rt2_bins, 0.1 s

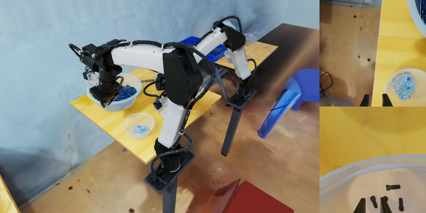R 189 68 22, 3 14 -99, 97 -26 -1, 18. L 295 356 192, 32 3 -95, 9 -100 0, 16. Camera -280 681 676, 52 -58 -62, -74 -67 0

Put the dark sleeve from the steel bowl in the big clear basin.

0 130 121 140 128 129 100 206 128 128 128 128 128 128 215
